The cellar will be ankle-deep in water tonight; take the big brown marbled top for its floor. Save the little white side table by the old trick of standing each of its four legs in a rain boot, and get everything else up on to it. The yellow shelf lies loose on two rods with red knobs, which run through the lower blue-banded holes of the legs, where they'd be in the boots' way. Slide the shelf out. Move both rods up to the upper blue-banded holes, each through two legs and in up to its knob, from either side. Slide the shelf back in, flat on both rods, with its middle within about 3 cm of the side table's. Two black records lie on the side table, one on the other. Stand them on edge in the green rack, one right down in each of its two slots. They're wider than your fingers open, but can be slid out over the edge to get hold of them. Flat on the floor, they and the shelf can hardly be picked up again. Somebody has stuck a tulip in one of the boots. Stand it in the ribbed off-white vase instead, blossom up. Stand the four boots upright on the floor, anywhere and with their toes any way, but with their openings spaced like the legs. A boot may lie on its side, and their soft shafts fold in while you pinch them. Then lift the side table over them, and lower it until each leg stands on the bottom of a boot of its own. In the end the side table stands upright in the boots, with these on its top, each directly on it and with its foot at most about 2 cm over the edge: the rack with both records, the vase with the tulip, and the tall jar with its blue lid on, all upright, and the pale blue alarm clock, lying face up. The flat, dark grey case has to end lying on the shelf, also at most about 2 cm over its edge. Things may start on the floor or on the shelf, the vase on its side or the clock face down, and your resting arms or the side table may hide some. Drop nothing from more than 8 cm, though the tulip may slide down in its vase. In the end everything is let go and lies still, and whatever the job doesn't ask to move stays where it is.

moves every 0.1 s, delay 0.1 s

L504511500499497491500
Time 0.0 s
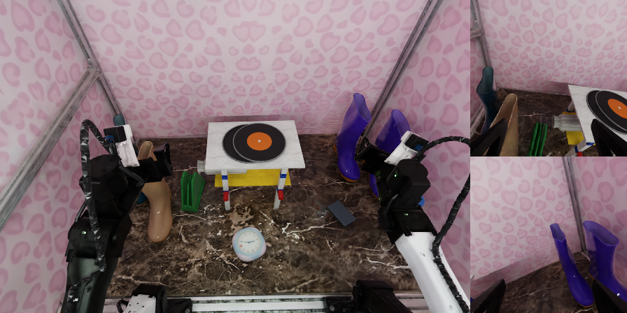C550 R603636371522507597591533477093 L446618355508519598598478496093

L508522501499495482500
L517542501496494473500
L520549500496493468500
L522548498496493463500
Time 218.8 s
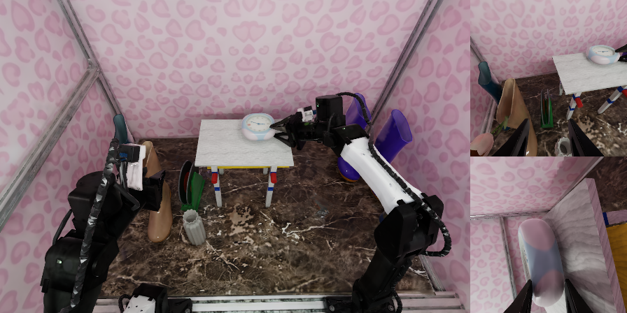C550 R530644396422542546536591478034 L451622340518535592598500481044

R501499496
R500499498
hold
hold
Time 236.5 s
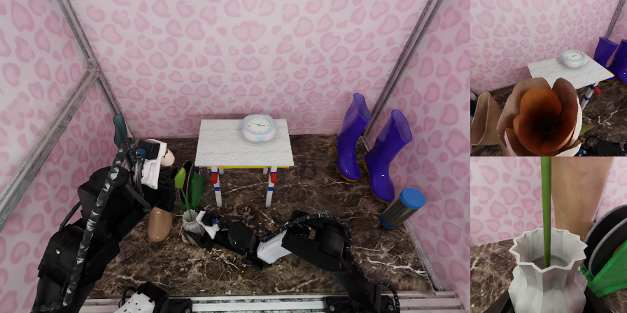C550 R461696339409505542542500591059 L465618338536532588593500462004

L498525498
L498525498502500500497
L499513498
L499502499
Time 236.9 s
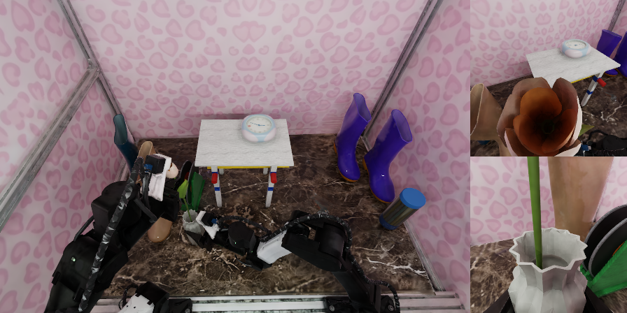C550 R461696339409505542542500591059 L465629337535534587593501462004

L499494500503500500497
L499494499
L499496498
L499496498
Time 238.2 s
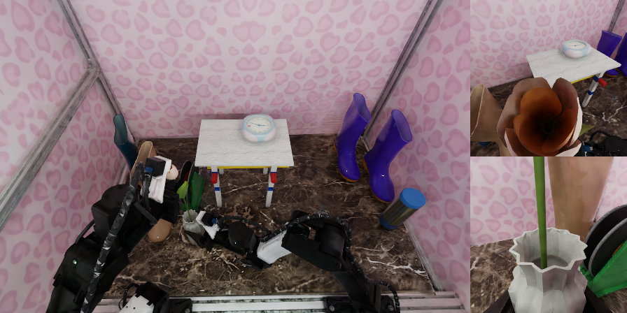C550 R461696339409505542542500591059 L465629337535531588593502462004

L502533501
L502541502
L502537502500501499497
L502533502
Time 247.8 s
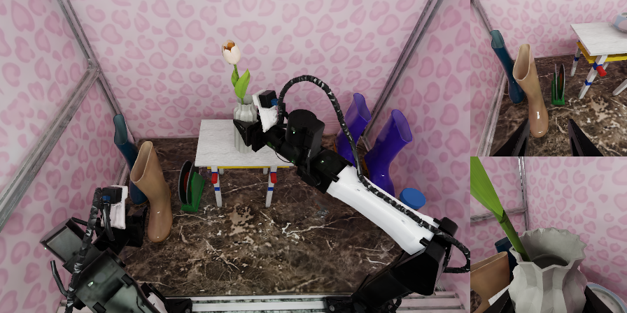C550 R505613378433505574575501567059 L437643327511541591599500488043

R499502503
hold
R500498499
hold
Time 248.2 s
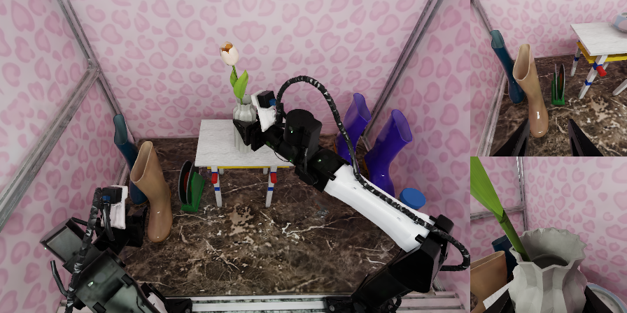C550 R505614380434505575575500566059 L437643327511541591599500488043

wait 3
R502506497
R504512496499500501490
R504517495
R505520494497500499490
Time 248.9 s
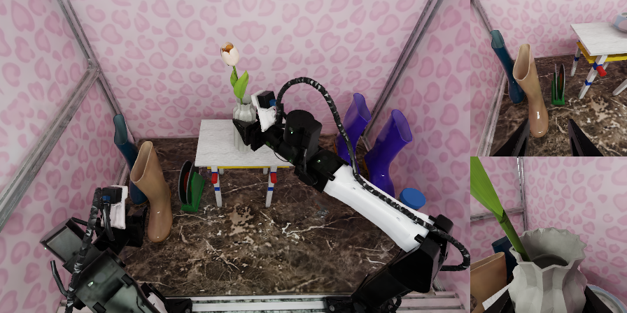C550 R504615380434504575575500566059 L437643327511541591599500488043

R506515494
R507509493
R507504493
R506501494
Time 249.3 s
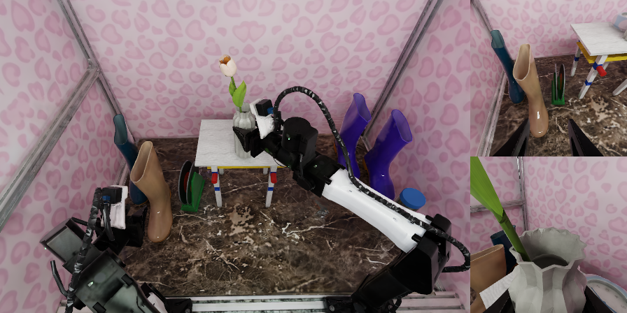C550 R505621380434507575575499566059 L437643327511541591599500488043

R505502495
R505502495
R505502495
R505502495
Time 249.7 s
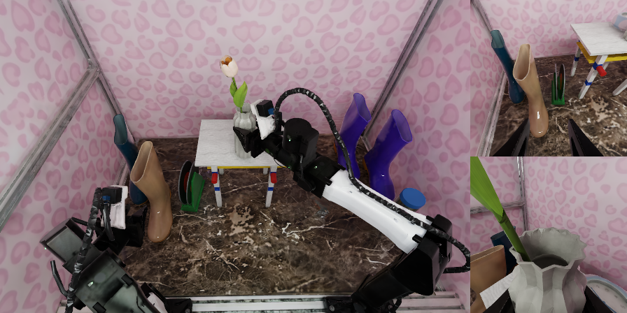C550 R505621379434506575575499566059 L437643327511541591599500488043

R505501496
R503501498
R502502499
R501503500
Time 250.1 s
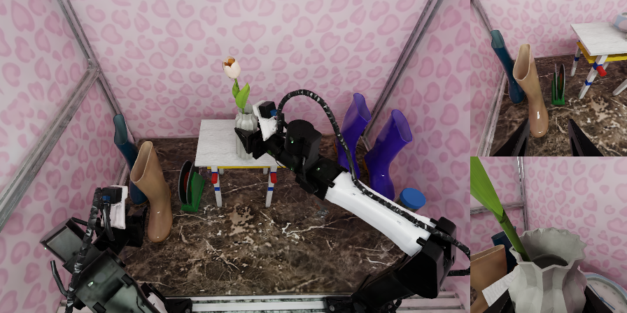C550 R506621378434506575575500566059 L437643327511541591599500488043

R500503501
R500501501
hold
hold
R500501500499500499517 L494507506500494501500
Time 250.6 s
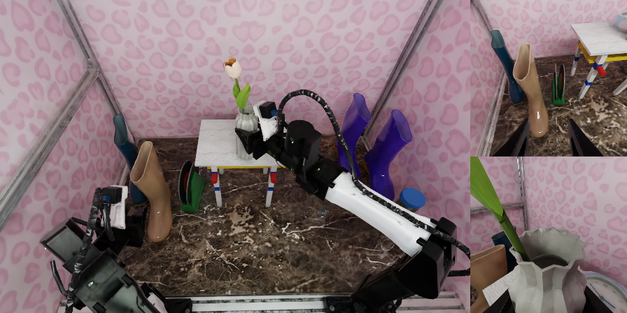C550 R506621378434506575575500566059 L437643327511541591599500488043

R500501500499500499517 L488513512500488502500
R500502500499500499513 L493522516501489502508
R498508502498500498500 L492522518503487502508
R507512492496500496500 L493522522505487501509
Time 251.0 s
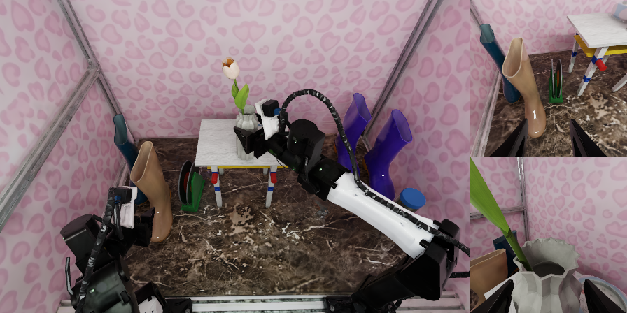C550 R507618378434503575575501566075 L440650330513544589599501485048

R517513481496500496500 L496521524506488501505
R528515470495501495500 L500524532507490500509
R534517464494501495500 L503526538509491500507
R542523467491505493500 L505527546509492500509
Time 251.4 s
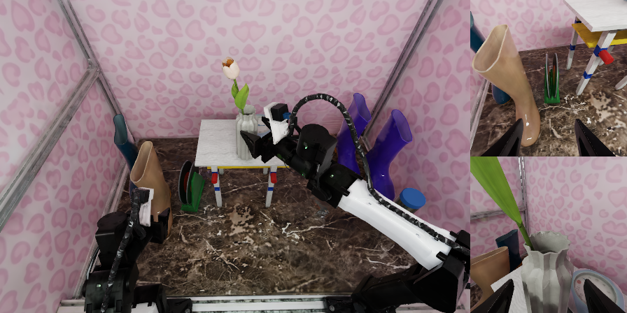C550 R513616371434502575575501566075 L445662336515545588599500484059

R549532472487510490500 L507526551509494499506
R559539476483515488500 L506520555509495499507
R566542477481518487500 L506516556510496498505
R570543477480519486500 L505512555510497499506
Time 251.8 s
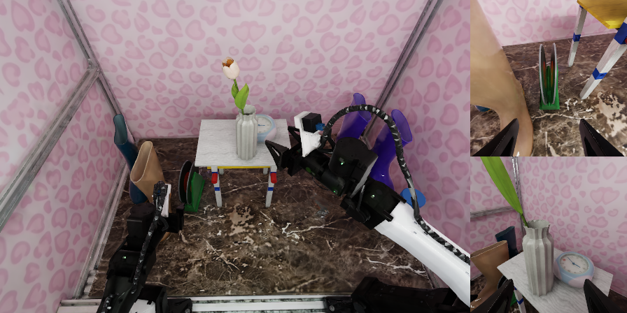C550 R529614359440506580580502560075 L449678350513548587599500485069

R571544476479519486500 L507512554509498499500
R568545476479518486500 L505512542506498499500
R567544475478517486500 L503514531503498500500
R565536474480516487500 L500500518506498499500
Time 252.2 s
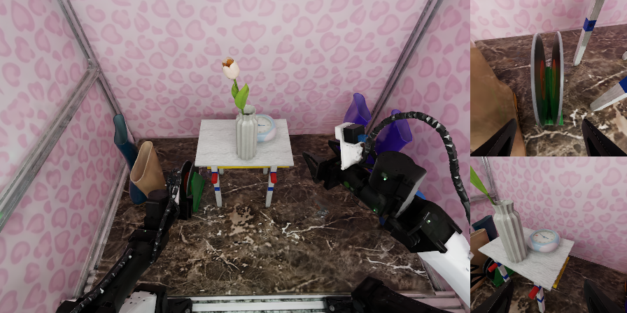C550 R552617351456518588590503544075 L452691364513552584599500485073

R564528473482515489500 L499494511506498499500
R553521479486513492500 L499489506506498499500
R542516484489511494500 L498492504504498500500
R520518492490504495500 L498495502503498500500
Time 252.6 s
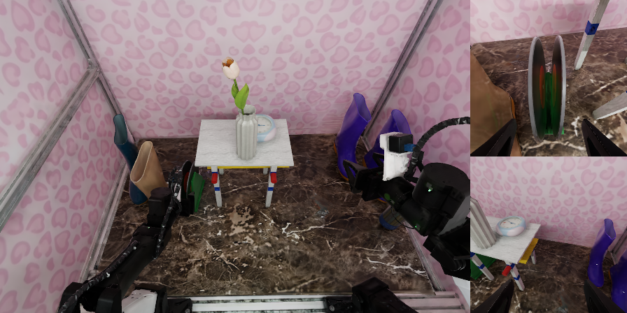C550 R575617343476526594597502524075 L452691367513550586599500485073

R505521498491500495500 L498495502503498500500
R497520499492497495500 L498496502
R496517500493497496500 L498498500
R497516501494498496500
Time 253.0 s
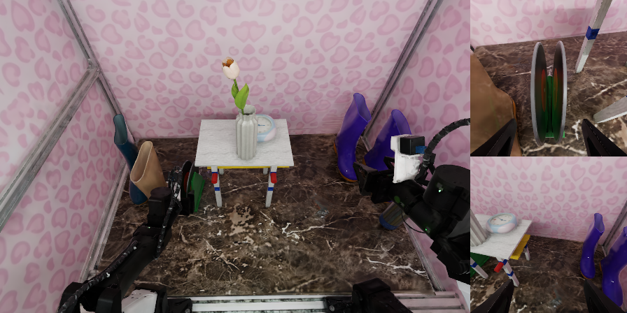C550 R579618341480529594598502520075 L452690368512548587599500487073

R497515501494498496500
R498513501495499497500
R499511502496499497500
R499508503497499498500
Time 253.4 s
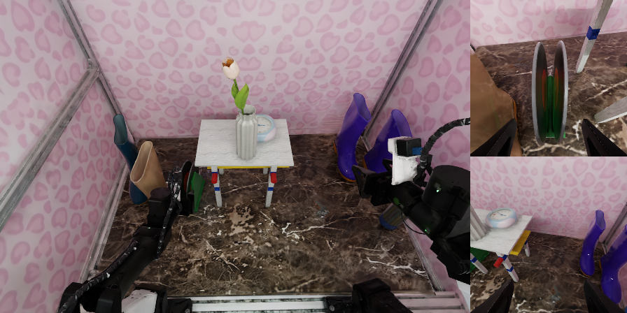C550 R579620341480532593598501521075 L452690368511548587599500487073

R498506503
R499504503
R500502501
R500501500
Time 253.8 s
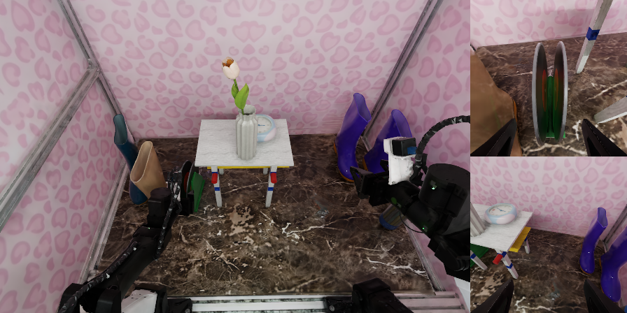C550 R578622341479535592597499522075 L452690368511547587599500487073

hold
hold
hold
R501498500
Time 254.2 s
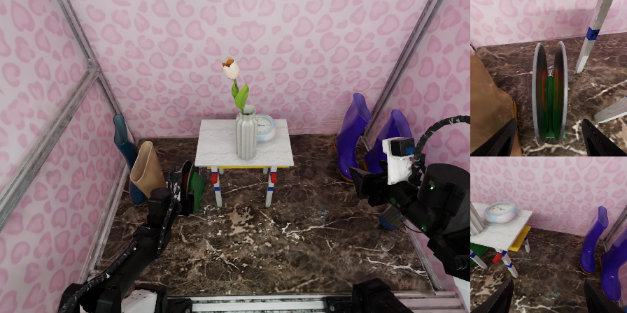C550 R578622341479535591597499522075 L452690368511547587599500487073

R501498500 L502502514502501500500
R501498500 L504503529504501499500
L505509537503501500500
L506507540504501499500
L505500535505501499500
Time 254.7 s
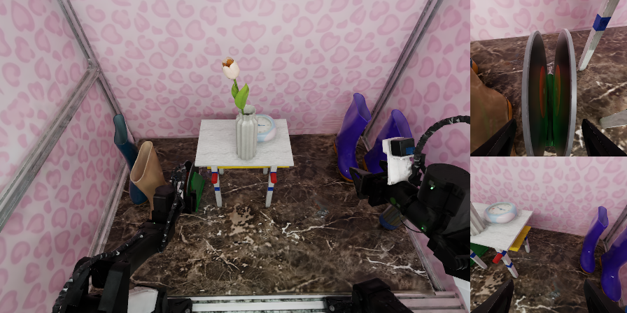C550 R578622341479535591597499522075 L452697373511551586599500487073

L504499530504501499500
L503496520504500500500
L502494514503500500500
L501493509503500500481
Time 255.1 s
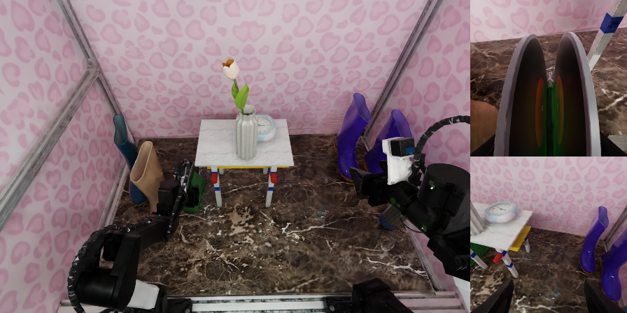C550 R578622341479535591597499523075 L453699380511550586599500487073

L501493508503501500481
L501494508502501500489
L502495507
L501496506
